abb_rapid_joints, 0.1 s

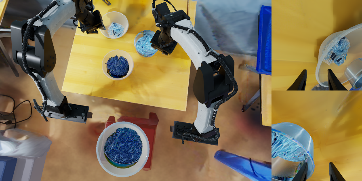R joints 32 123 101 -67 -3 53, 350 -81 64, 0 6 -100, -37 -93 -5, 37. L joints -6 116 87 -52 19 -32, 407 214 55, 10 -34 -93, 40 -85 35, 38. Camera 2 -9 849, 17 1 -98, 16 -99 2
T_ROB_R: MoveAbsJ [32.0,122.6,101.1,-67.1,-3.1,53.4], vmax, fine, tool0;
T_ROB_R: g_MoveTo 37.4;
T_ROB_L: MoveAbsJ [-5.7,116.2,87.0,-52.4,19.3,-31.5], vmax, fine, tool0;
T_ROB_L: g_MoveTo 38.0;

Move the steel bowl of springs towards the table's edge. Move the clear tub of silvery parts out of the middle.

T_ROB_R: MoveAbsJ [32.5,123.3,98.0,-60.8,-3.3,53.9], vmax, fine, tool0;
T_ROB_R: g_MoveTo 36.8;
T_ROB_L: MoveAbsJ [-6.0,117.5,85.6,-47.9,19.0,-32.5], vmax, fine, tool0;
T_ROB_L: g_MoveTo 37.5;
